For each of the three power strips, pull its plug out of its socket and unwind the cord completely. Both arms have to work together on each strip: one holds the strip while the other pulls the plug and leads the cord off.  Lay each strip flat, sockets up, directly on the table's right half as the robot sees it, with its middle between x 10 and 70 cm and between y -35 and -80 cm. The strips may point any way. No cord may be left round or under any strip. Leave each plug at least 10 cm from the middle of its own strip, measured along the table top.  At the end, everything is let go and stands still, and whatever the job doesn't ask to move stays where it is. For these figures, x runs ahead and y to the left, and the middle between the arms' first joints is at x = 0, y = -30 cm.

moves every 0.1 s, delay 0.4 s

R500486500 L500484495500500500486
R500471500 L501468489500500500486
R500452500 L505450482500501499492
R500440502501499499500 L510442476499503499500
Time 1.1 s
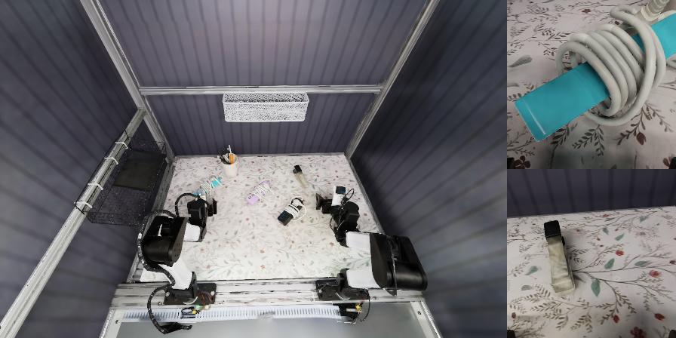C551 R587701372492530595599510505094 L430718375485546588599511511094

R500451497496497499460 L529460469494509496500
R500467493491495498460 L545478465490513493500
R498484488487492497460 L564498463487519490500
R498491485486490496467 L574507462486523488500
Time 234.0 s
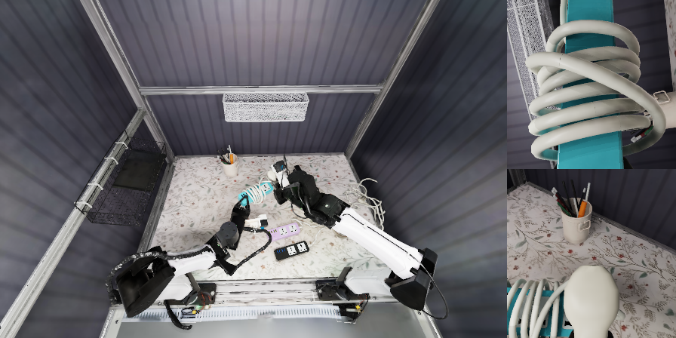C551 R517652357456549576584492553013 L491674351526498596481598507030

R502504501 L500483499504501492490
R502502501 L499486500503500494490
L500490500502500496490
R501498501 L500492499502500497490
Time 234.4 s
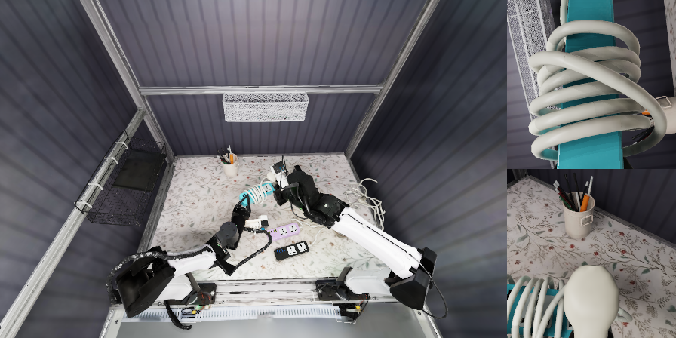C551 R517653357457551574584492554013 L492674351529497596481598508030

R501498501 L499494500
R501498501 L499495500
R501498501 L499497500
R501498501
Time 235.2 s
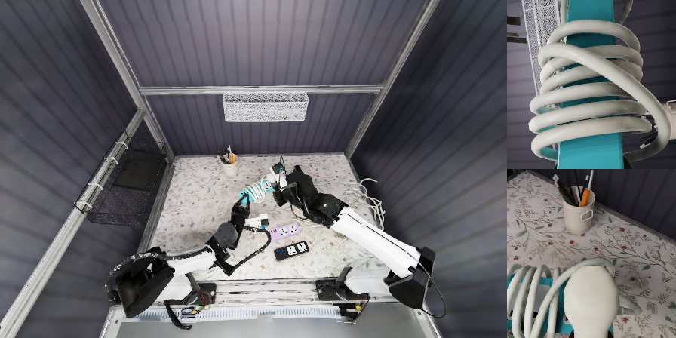C551 R517655357457552574583492554013 L492670351529492595488599512030

R501498494503495504490 L489492499492492489490
R497499493504491507490 L479485497487486480490
R492495494506488511490 L472483495482482473490
R486491499508485514490 L464484495476477468490
R483497501508482514490 L457482495473473462490
R482505502507482512490 L456482494474474460490
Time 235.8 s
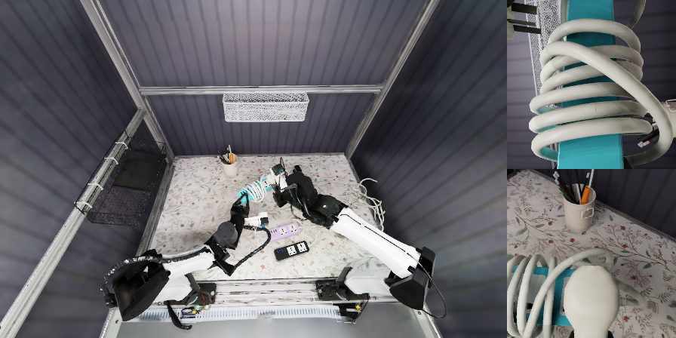C551 R517657356456553573583492556013 L491666350526492596495599509030

R483516500504482508490 L453482492477474458490
R489527498500486503490 L458485492486482460490
R493537500497490499490 L463485494494488461490
R496536502497493498490 L476492494499502467490
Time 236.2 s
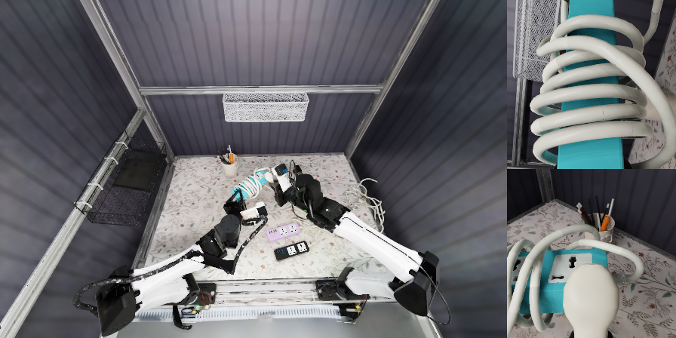C551 R514652357440536571576499565012 L485658349512510599522597487030

R497524504499495499490 L492502496501514473490
R500519506 L502509496500522478490
R501519507 L511507496500529479490
R500517507 L518502494499535480490
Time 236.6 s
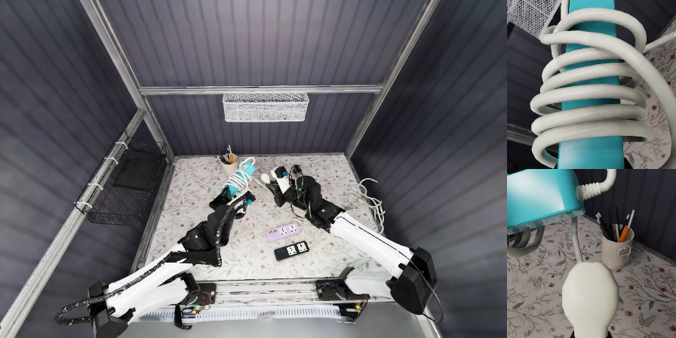C551 R511658358430531565569502573011 L475649347507520598560578480030

R499515507 L522500492498539481490
R499512507 L525500488496543485490
R499510507 L527501485494546488490
R499507508 L528504482492548493490
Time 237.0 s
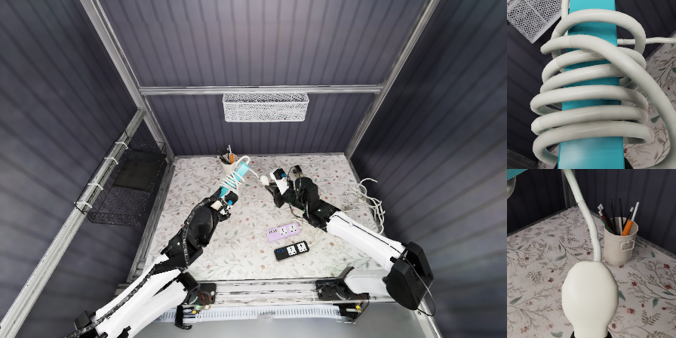C551 R511663360430532563568502574011 L470650346527516595573561469030

R499504508 L529505480490549496490
R498497509 L527502477491548501490
R497490511502497501490 L523501474492547504490
R498484515502498501490 L519506473494543509490
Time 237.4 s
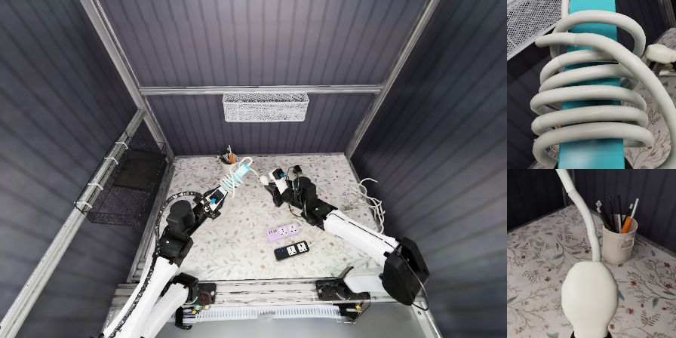C551 R510666363430533563568502574011 L470649346556513582568548445030

R500483517 L515512472493539512490
R501483517 L511519471494535516490
R501483517501498500490 L508523471494531517490
R501479517 L506525470495527519490
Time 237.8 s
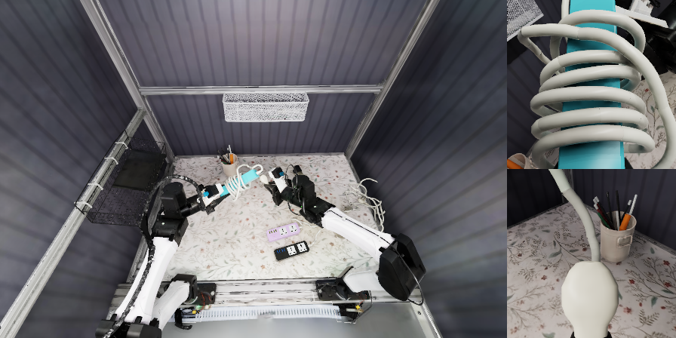C551 R510667366430533563568502574011 L475648345582520553542542420030

R500476516 L505526468496523520490
R501470514501499501490 L503525470498518522490
R502467512 L503525472500514523490
R504466509501500501490 L502525476502510524490
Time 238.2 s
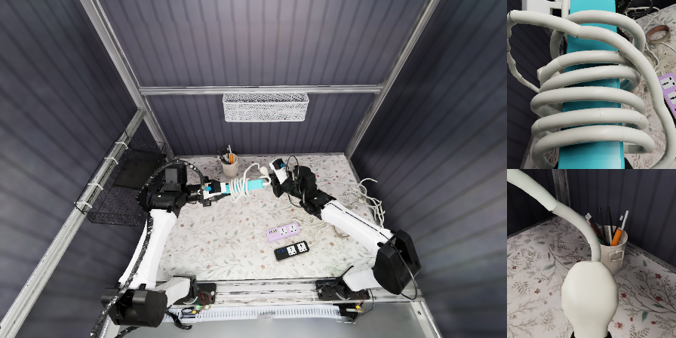C551 R511661371430531564568502574011 L477648344588536531510549414030

R506465507501501502490 L501525479503507524490
R507464503502501503490 L500524481504503524490
R508461500503502504490 L498521482506500524490
R507457496505502506490 L497518483507497524490
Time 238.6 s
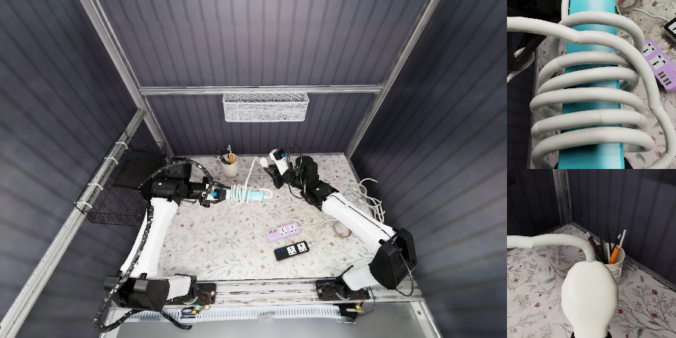C551 R510650375428529563566502575011 L478650342580553526488557419030

R507452492507502508490 L496521486506494523490
R509450487508502509490 L494526492504490523490
R509446484509502510490 L490529497503485523490
R510445482509502510490 L488528502503481521490
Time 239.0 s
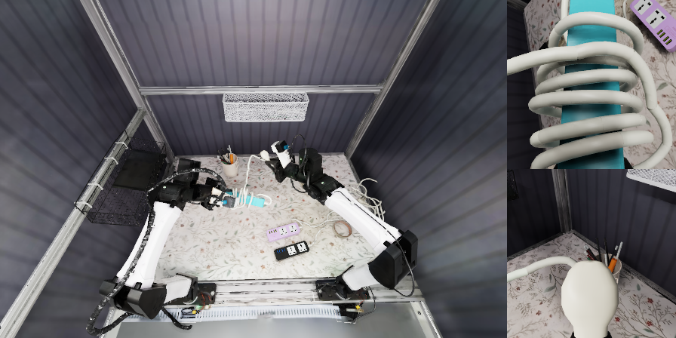C551 R511641376427527563566502575011 L478653341565567535475563427030

R510447481509502510490 L485525505504477520490
R510453481509502509490 L483522507504474518490
R511457481508501508490 L482520508504473516490
R514463482508502507490 L481518508504470513490
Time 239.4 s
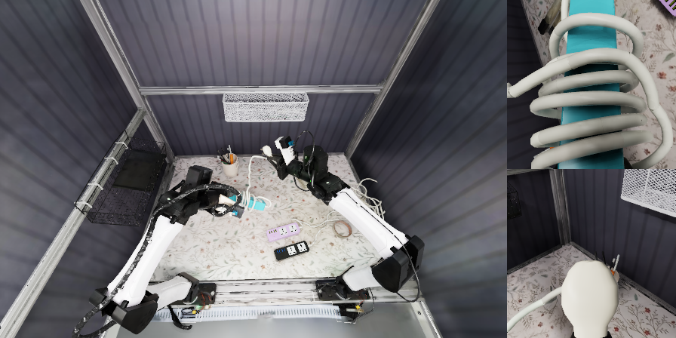C551 R513633374428521566568502574011 L480654339549572548467567433030

R518467483507503506490 L481518508504468511490
R528475484505505505490 L482517509505465507490
R535485484503506504490 L482518511506463505490
R528492489502505502490 L483519509504471505490
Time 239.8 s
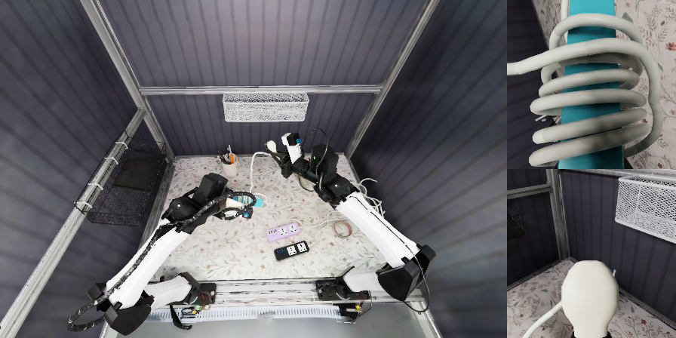C551 R516624370428514568569502572011 L479656340529573563473569433030

R516495493501503502490 L484518506501480506490
R505496496 L486517502499488507490
R503498497 L489517500497493508490
R503497497 L492519499496496508490
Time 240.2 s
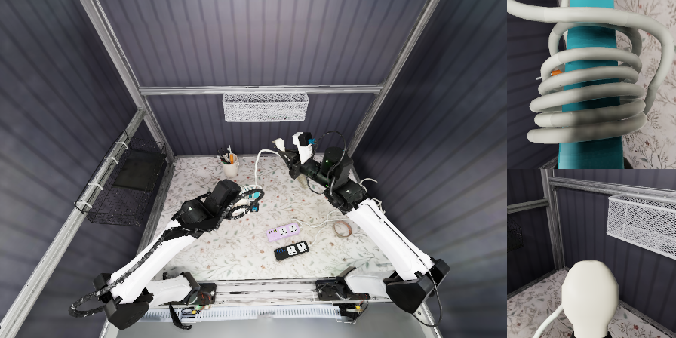C551 R523618366431509572572502569011 L477656343509567574492574433030

R503497497 L493519498496498509490
R503496497 L494518498496499508490
R503495497 L495514497496499507490
R502494497 L496507498497500504490
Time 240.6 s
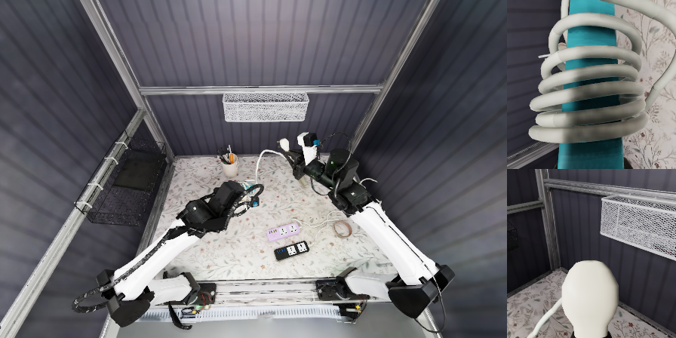C551 R525618365432508573573502568011 L475655345501564577501577436030

R501495498 L497503498
R500498499 L499501499
L499500499
R516508496499503498490 L498497502506490496490
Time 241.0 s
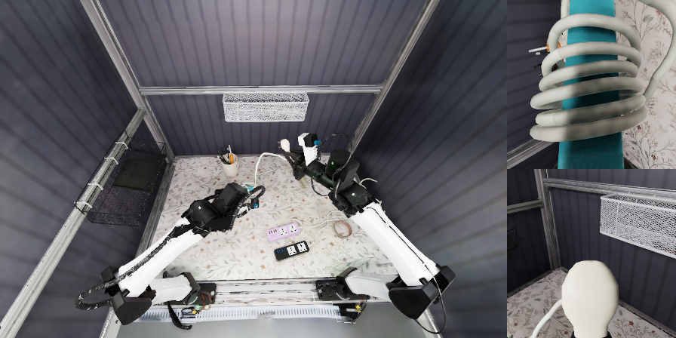C551 R525618365433508573574503567011 L474660345496566575498575433030

R534514492498506497490 L496495505512480492490
R549528488495509495490 L496493507518474487490
R554537486493510493490 L495491509523472482490
R550553489490509491490 L494489509526475477490
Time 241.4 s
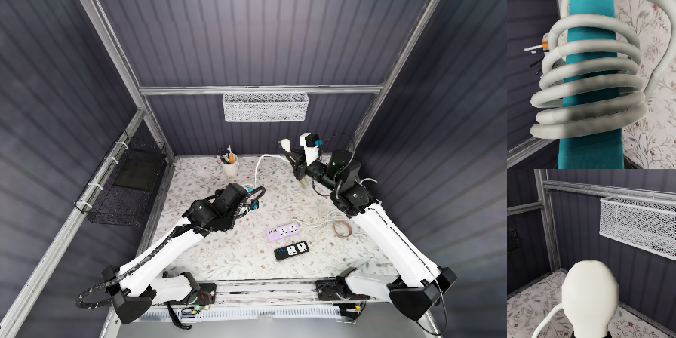C551 R526618365433508574574503567011 L473660344494567574498574433030

R545567494487508489490 L494484509529478473490
R534580502487506490490 L495477507531486467490
R525586506488504491490 L498469506533493462490
R512584514491500493490 L502466504530504458490
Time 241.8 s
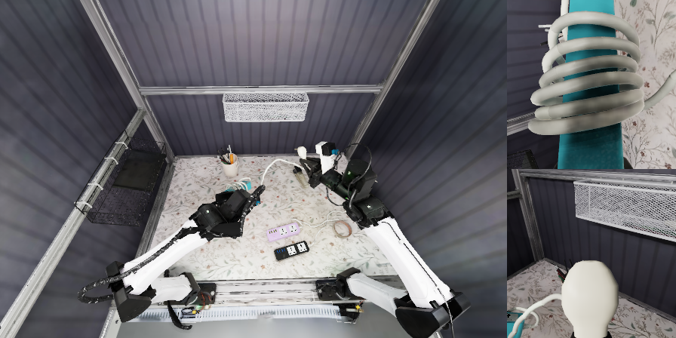C551 R542625361441512580581503559011 L473660345485557580517582445030

R504574521496498495490 L507463504528512456490
R495559532501497496490 L514464504522523456490
R490552539503496497490 L519464502517532457490
R486537544505495497490 L525465498511543461490
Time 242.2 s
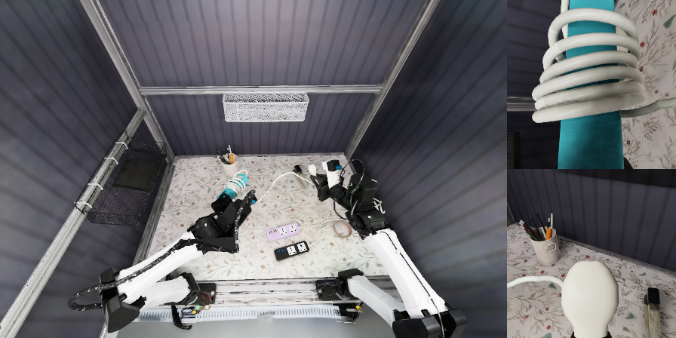C551 R556652361452530582587505549011 L471661346487541590542585467030

R483525546506495498490 L531466493507551464490
R482509548507495499490 L536470487502558470490
R483496551508495499490 L540473479498564476490
R486475551509496500490 L540477473495568484490
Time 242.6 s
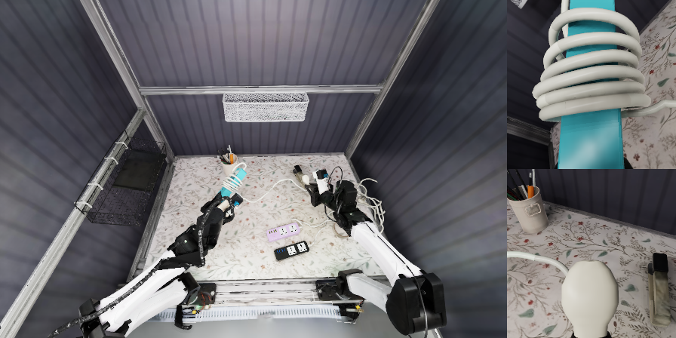C551 R556676369453539579587506549011 L468658346513527595568568471030

R490466548509496500490 L537479469493570491490
R501455536507498500490 L533475466495569500490
R511451525504500500490 L528474462498566507490
R521442513501502501490 L523481460502557514490
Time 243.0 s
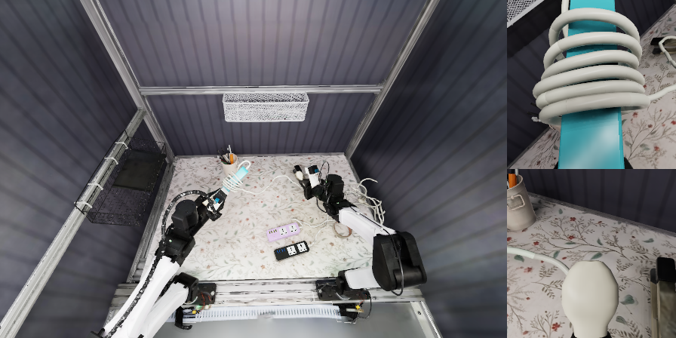C551 R553684384452540578586505550010 L469656348551523583569547445030

R526434505500503501490 L517494457503547518490
R520420499503502503490 L511504458506535523490
R514408495506501504490 L508508463509528527490
R498408494509498507490 L502513471514518533490
